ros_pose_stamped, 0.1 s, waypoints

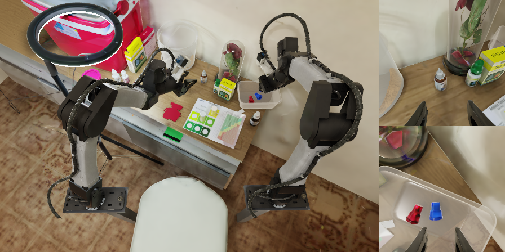R 405 -313 81, 34 11 -94, 38 -92 3, 33. L 447 -21 95, 56 -74 -36, -79 -61 1, 48. Camera -147 -20 827, 46 1 -89, -1 -100 -1
right_pose: {position: {x: 0.4047, y: -0.3133, z: 0.0807}, orientation: {x: -0.965, y: -0.194, z: -0.178, w: 0.020}}
right_gripper: {position: 0.0334}
left_pose: {position: {x: 0.4471, y: -0.0214, z: 0.0946}, orientation: {x: 0.740, y: -0.363, z: 0.505, w: 0.255}}
left_gripper: {position: 0.0483}

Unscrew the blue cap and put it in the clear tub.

right_pose: {position: {x: 0.3868, y: -0.3122, z: 0.1040}, orientation: {x: -0.963, y: -0.196, z: -0.182, w: 0.020}}
right_gripper: {position: 0.0336}
left_pose: {position: {x: 0.4471, y: -0.0199, z: 0.0915}, orientation: {x: 0.743, y: -0.364, z: 0.502, w: 0.252}}
left_gripper: {position: 0.0484}
